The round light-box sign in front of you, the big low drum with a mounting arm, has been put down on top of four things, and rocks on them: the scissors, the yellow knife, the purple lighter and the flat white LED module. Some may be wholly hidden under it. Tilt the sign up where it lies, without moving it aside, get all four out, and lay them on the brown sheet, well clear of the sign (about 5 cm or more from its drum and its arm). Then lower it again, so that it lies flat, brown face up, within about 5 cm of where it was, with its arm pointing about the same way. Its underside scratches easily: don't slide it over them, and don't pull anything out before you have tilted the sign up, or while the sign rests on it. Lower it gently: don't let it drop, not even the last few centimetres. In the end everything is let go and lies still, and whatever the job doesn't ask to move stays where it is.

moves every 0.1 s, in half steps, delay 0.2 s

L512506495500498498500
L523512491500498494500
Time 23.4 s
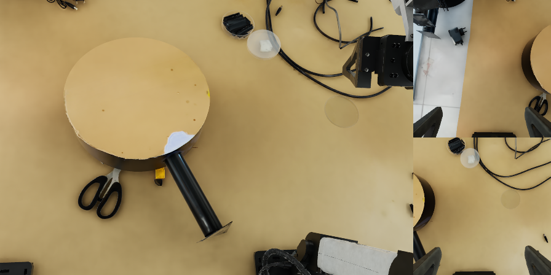C566 R580601327498589545600500505094 L403601317496588546600501505094

L547520481501496490500
L564518472503492486500
L574516465507490482500
L572516465507486480500
L570520469507484480500
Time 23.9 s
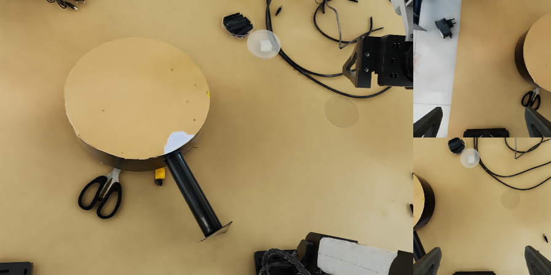C566 R580601327498589545600500505094 L413607313503590543600495504094

L572522473505482480500
L570522474505482480500
L568520474505480478500
L568520474507478478495
L568522474507478478495
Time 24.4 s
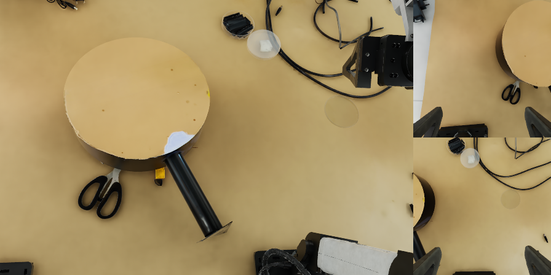C566 R580601327498589545600500505094 L429614306511590541599484507094

L568522476507478478494
L566520478506476476500
L567520480506476476500
L567520482506476476500
L567520482508474476495
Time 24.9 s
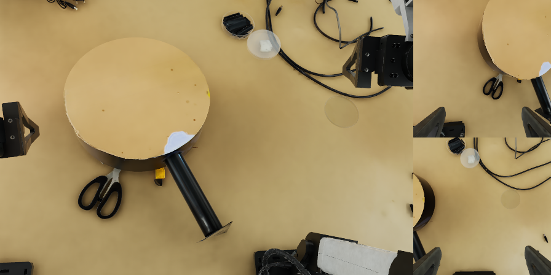C566 R580601327498589545600500505094 L445621298519589541596474511087

L567518484508474474495
L569518484508474472495
L569516486508474472500
L571516487508474472500
L573516489506476472500
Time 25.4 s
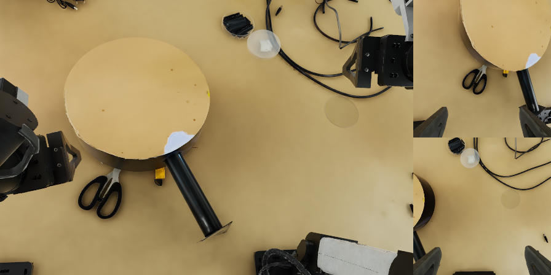C566 R580601327498589545600500505094 L460629291526587541592464517081

L573522489506476474494
L575526489504476474494
L577526487504478474495
L579522489504478472500
L581522487504478472500
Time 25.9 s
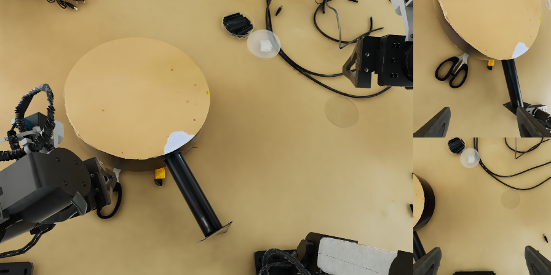C566 R580601327498589545600500505094 L474636285534584543585453523075

L581522487504478472500
L581522485504480472500
L581522487504480472500
L581524487506482472500
L583526487504482472500
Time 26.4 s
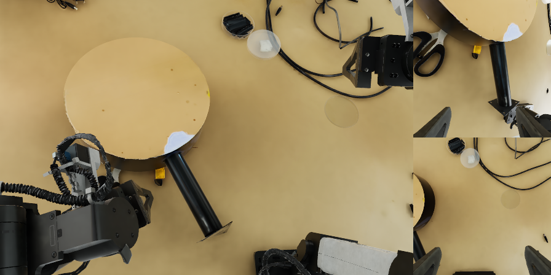C566 R580601327498589545600500505094 L490643279541580545577444529074

L581530489504482474500
L577528493504484474500
L556518500505486478500
L546516505505488480500
L540516507505490484500
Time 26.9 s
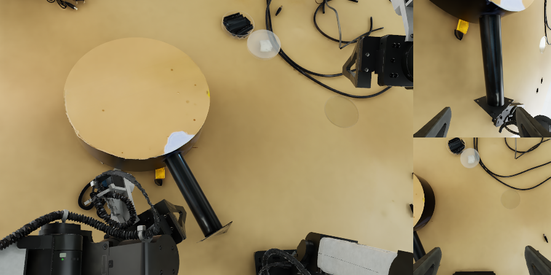C566 R580601327498589545600500505094 L504652275547575547569436534074

L536524506505490488500
L530524504505492490500
L520514505505494492500
L514510507504494494500
L511510509504496496500
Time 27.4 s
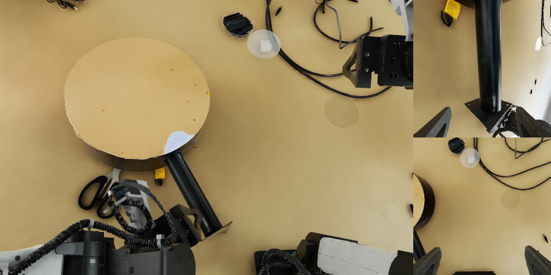C566 R580601327498589545600500505094 L510656275550572549564432536074

L507516511504496498500
L507518511
L505520512
L505520512
L503516510
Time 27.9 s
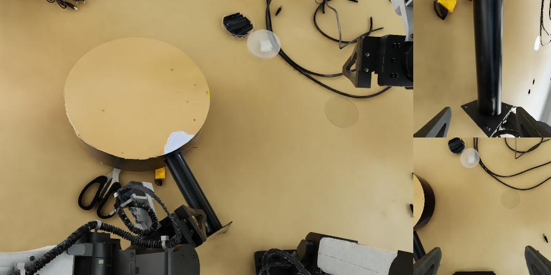C566 R580601327498589545600500505094 L512658275551571549562430536074

L501510510
L499506510
L497506510
L495506510
L495506510
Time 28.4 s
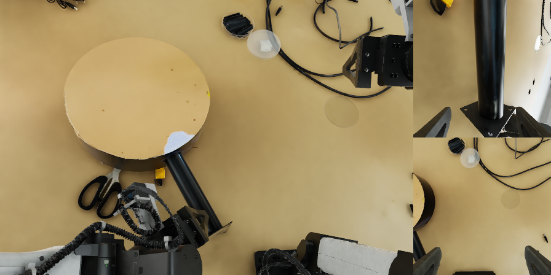C566 R580601327498589545600500505094 L514659275552570549561430536074

L495504508
L495502508
L498500504
hold
hold
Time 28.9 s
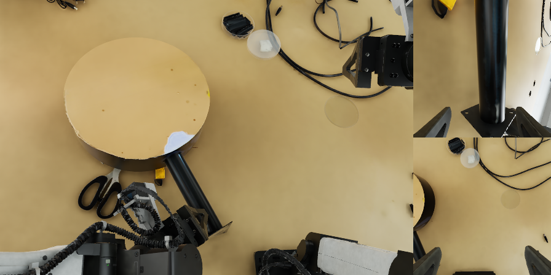C566 R580601327498589545600500505094 L513660276551570550561430536074

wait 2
L504500502
L508500507498500498500
L519502513496498498500
L529502520496498496500
L539506521494500494500
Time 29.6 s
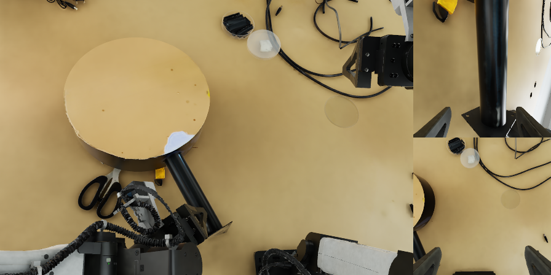C566 R580601327498589545600500505094 L513661277550570551562430536074

L549500517495502490500
L546492507495504488500
L546492501495506488500
L542492499495506490500
L542494501495506490500
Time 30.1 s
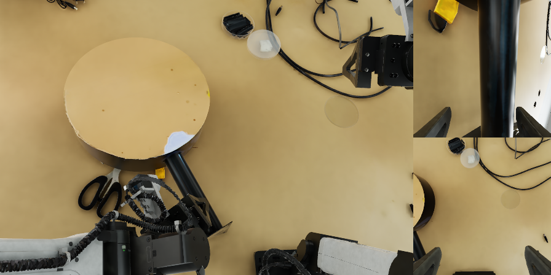C566 R580601327498589545600500505094 L515666282546571553562431538074

L540496503493506489500
L536490498493506489500
L538490498493508489500
L540490497495508490500
L540494497495508490500
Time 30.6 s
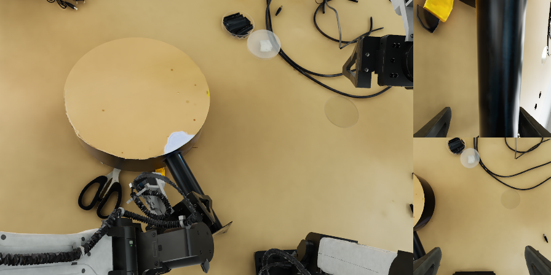C566 R580601327498589545600500505094 L517668284546571553562431538074

L534492494495506492500
L532486494495506492500
L531482492493506489500
L529482492493506489500
L527486492493506491500
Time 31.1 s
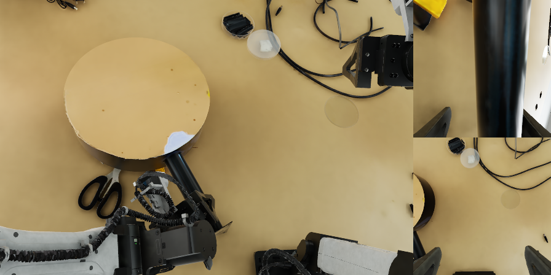C566 R580601327498589545600500505094 L518669285547570553562431537074

L527484492495506492500
L525486492495504492500
L514492495496504496500
L506498496
hold
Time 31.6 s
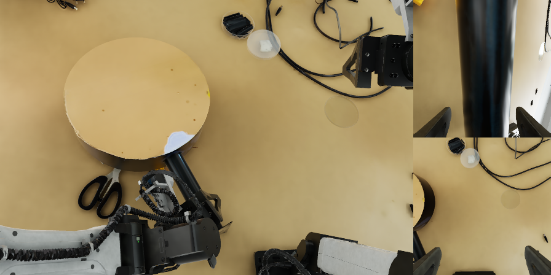C566 R580601327498589545600500505094 L521667284551570550560429538074

hold
hold
hold
L500500502500498500460
L500500500500500500460
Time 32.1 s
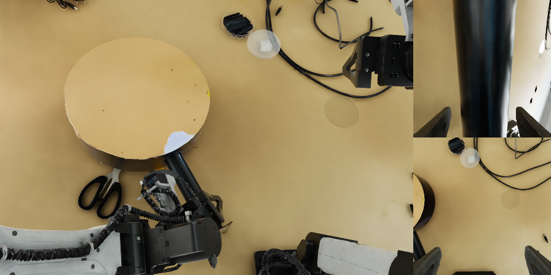C566 R580601327498589545600500505094 L522667284551570549560430538074

L498500500500500500460
L498502500500500500461
L498502500500500500461
L498502500500500500461
L498494500
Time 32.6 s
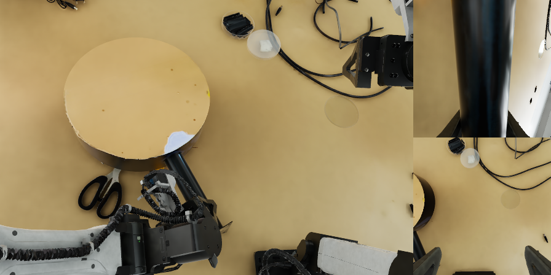C566 R580601327498589545600500505094 L522667284551570549560430538040

L498488502498500498490
L496470504494500494490
L494452506491500491490
L489426509487498485490
L485402515483498481490
R496504500 L481386519479498479490
R494510498500496500500 L480378523480496475490
R486522497498492500500 L482374529480494473490
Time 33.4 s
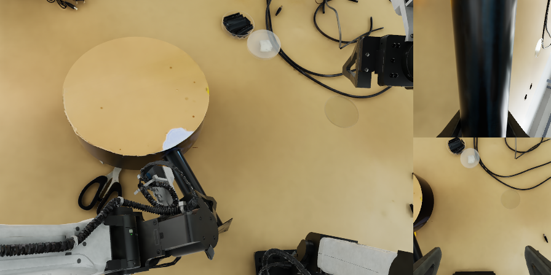C566 R580601327498589545600500505094 L521660284555571543558430542040

R478528497500488500500 L480374533480492473490
R468532494502482500500 L479370539480490473490
R464534494504478498500 L475370542480488473490
R460534495506476498494 L471372546480488473490
R460536497506474500494 L465376546480488475490
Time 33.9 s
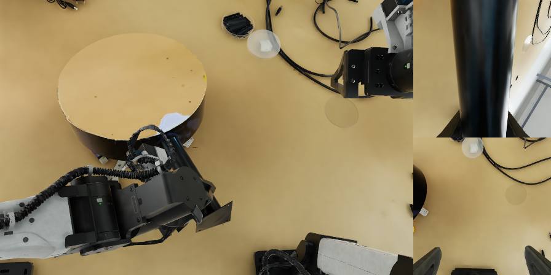C566 R577610325495592539599501510094 L518643288563571532551431551040

R460536499508474501491 L461376550480488475490
R458536499508474501494 L458378553482488475490
R456536501508474501492 L454382555482486475490
R456534501508474503495 L450388555481488477490
R458536501506474502492 L448394557481488479490
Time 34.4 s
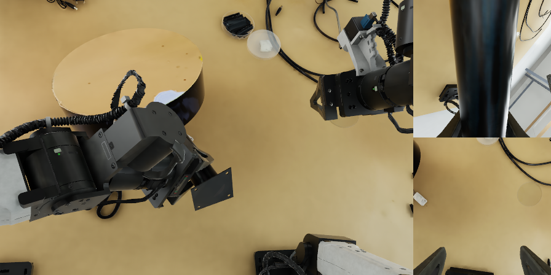C566 R570621323492593535597500523081 L515626295571567522543434562040

R456536499506474502494 L444398556481488479490
R454538499506474502492 L442404558481488481490
R454538499506474502494 L440412558481488483490
R456538499506474502492 L440418558481490485490
R456536499508474505494 L442424558481490487490
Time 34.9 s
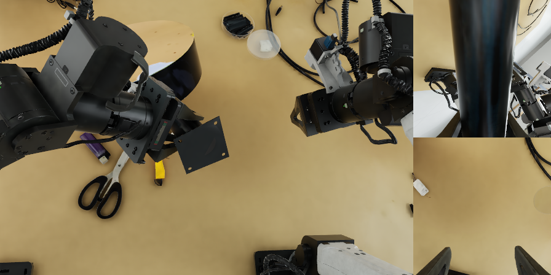C566 R564631321488594530593500537069 L508609304579559514533439572040

R456538499506474504492 L444432558481490489490
R456538499506474504494 L444438558483492489490
R454538499506474502492 L442442558483492491490
R456538499506476502495 L444450556483494491490
R464526502506482504500 L455466541488494495490
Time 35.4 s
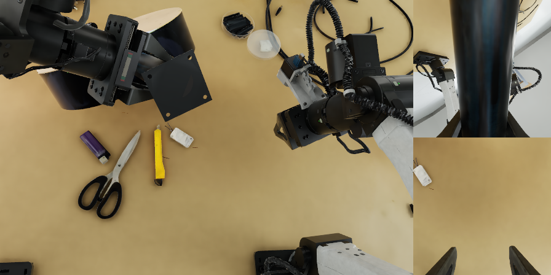C566 R557642319485595527587500549057 L500595316585551509524446580040

R472520504506484504500 L458476533490496497490
R474516504504486504500 L462482530492496499490
R472518500502486504500 L464480532490496497490
R474518498500486504500 L466484528492494499490
R478518499500488504500 L470490522494496502490
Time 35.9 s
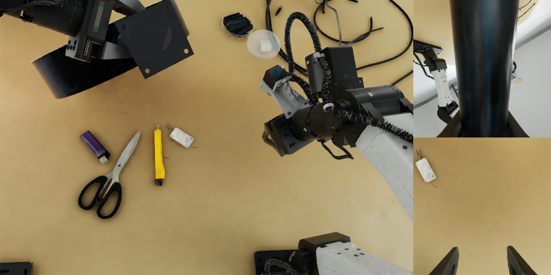C566 R553646319483595527583499555054 L494588323588547505521451585040

R480516499500490504500 L475494518496496502490
R480512499500490504500 L475496516496494502490
R482510499500490504500 L475496516496494502490
R482512497498490502500 L475494518496494502490
R482514495498492502500 L477494521496494502490
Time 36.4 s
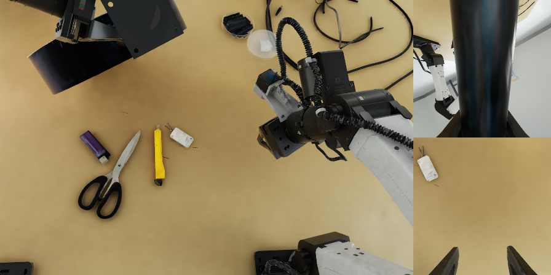C566 R552649319482595527581499558054 L491585327590544503520454586040

R482512495498492504500 L479496517496494502490
R486508497498494504500 L481500511498494504490
R488506497498494504500 L483502509500494504490
R490504497498494504500 L486504507500494506490
R490504497498494504500 L485504509500494506490
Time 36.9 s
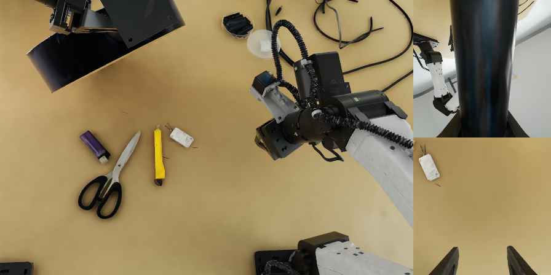C566 R551650319482595526580499560054 L490584328590543502519455587040

R490504497 L485504509500494506490
R492502499 L486504507500494504490
R494502498 L490506505500494504490
R498500498 L492506503500496504490
L494506504500496504490
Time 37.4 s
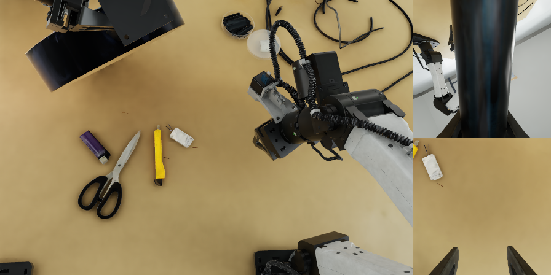C566 R550650319480595525579501561054 L489584329590543503519455587040

L494506504
L494506504
L494506504
R492504501 L494506504
R482508503500498498500 L494506504
R459518507500492498500 L494506504
R447526513500490498500 L494506504
R439532518502490498500 L494506504
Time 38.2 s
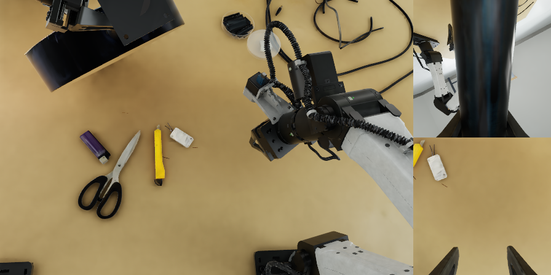C566 R546651318478595523576501565054 L489584329590543503519455587040

R436532524504492498500 L494506504
R436530526506494498500 L494506504
R436528530506494498500 L494506504
R434524532508494499500 L494506504
R431520538508494501500 L494506504
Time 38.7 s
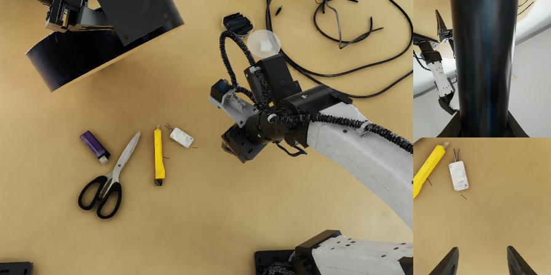C566 R532659319476595518566503575054 L489584329590543503519455587040

R431512542510494501500 L494506504
R435504546512496503500 L494506504
R445498543512498503500 L494506504
R455498537512500503500 L496506504
R462496536510500501500 L496506504
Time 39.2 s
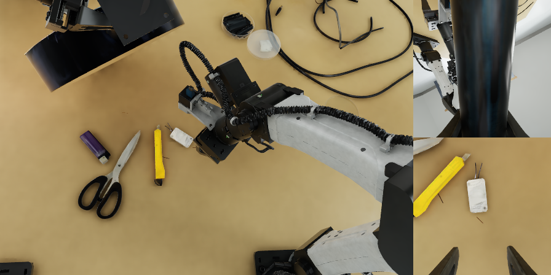C566 R521666320475596514560504580054 L489583329590543503519455587040

R468496532510502501500 L494506504
R472494530510502501500 L496506504
R476492529510502501500 L496506504
R480490529508504501500 L496506504
R480492529508504501500 L496506504
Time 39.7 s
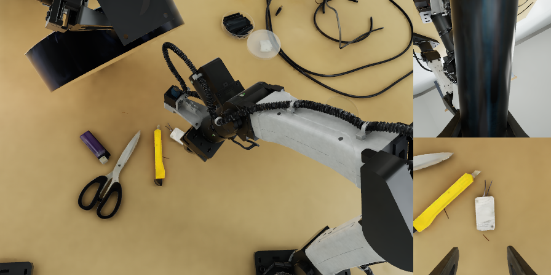C566 R514668321473595514556504583054 L489583329590543503519455587040

R478492529508504499500 L496506504
R480494527508502499500 L496506504
R484492525508504499500 L496506504
R490490525508506501500 L496506504
R492488524508506501500 L496506504
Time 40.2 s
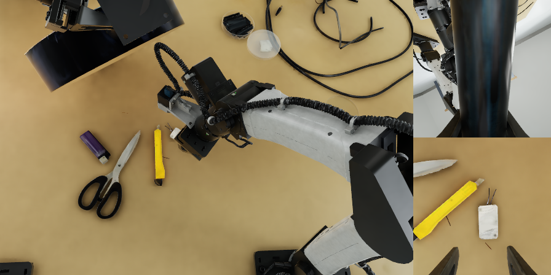C566 R512669322473595514554503584054 L489583329590543503519455587040

R494488524508506499500 L496506504
R495488522506506498500 L496506504
R495488522506506498500 L496506504
R495490518506504500500 L496506504
R499496510 L496506504
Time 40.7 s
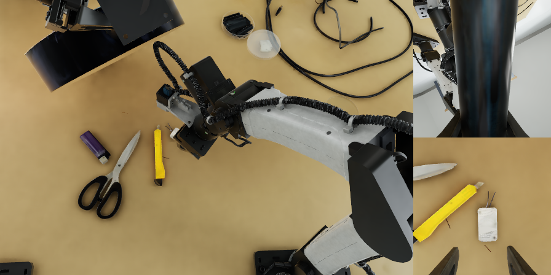C566 R511668324472595516555502583054 L489583329590543503519455587040

L496506504
L496506504
L496506504
L496506504
R496512504500496500500 L496506504
